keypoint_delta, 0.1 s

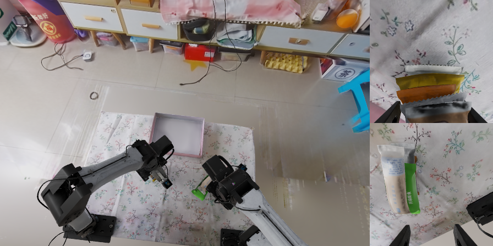R 140 782 69, 0 100 0, 73 0 -69, 54. L -124 885 179, -1 100 -1, -74 -2 -67, 71. Camera 920, 1 91 41, 100 -2 0

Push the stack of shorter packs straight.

R500500500503500497497500503 L499489499498502498505500505
